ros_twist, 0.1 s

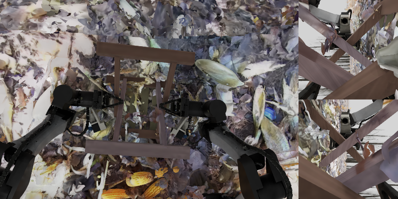R 394 -108 133, 8 100 0, -4 1 100, 93. L 408 37 120, -9 -100 -1, 3 1 -100, 92. Camera 356 -3 823, 9 -9 -99, 0 -100 9

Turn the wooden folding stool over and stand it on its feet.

right_twist: {linear: {x: 0.002, y: 0.001, z: -0.006}, angular: {x: 0.00, y: 0.00, z: 0.00}}
right_gripper: {position: 0.093}
left_twist: {linear: {x: -0.004, y: 0.002, z: -0.003}, angular: {x: 0.00, y: 0.00, z: 0.00}}
left_gripper: {position: 0.093}
